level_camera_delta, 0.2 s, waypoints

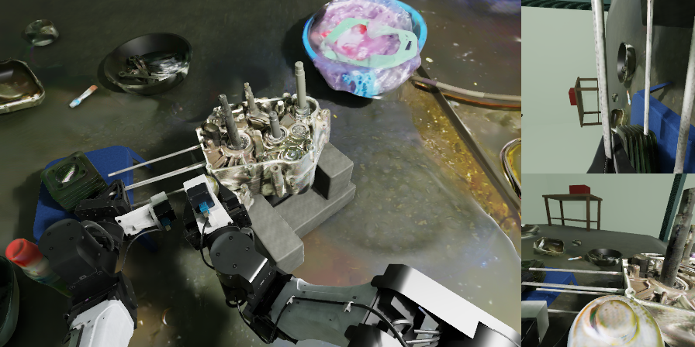R -139 496 334, -40 -5 92, 92 -8 39, 45. L -307 518 361, -8 11 99, 3 99 -11, 6. Camera 738, -6 81 59, 100 8 0

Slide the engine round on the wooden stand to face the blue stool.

R499499517500501501495 L498489509504501504496
